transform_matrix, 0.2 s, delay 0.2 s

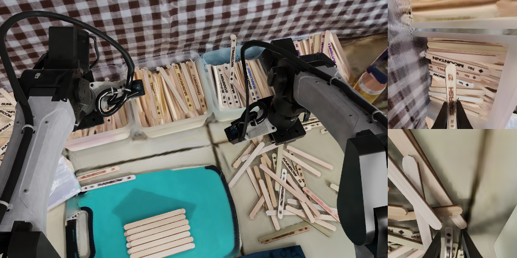R 443 -243 13, 2 1 -100, 99 12 2, 24. L 555 126 103, 44 2 -90, -90 -4 -44, 9. Camera 147 6 758, 42 -10 -90, -22 -97 1
right matrix: -0.117 0.993 0.021 0.443 0.993 0.117 0.006 -0.243 0.003 0.022 -1.000 0.013; gripper: 0.024
left matrix: 0.043 -0.897 0.439 0.555 -0.999 -0.040 0.017 0.126 0.003 -0.440 -0.898 0.103; gripper: 0.009

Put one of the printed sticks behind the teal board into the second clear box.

right matrix: -0.117 0.992 0.047 0.448 0.993 0.116 0.006 -0.245 0.000 0.047 -0.999 0.010
left matrix: 0.043 -0.924 0.380 0.550 -0.999 -0.037 0.024 0.133 -0.008 -0.381 -0.925 0.067; gripper: 0.026
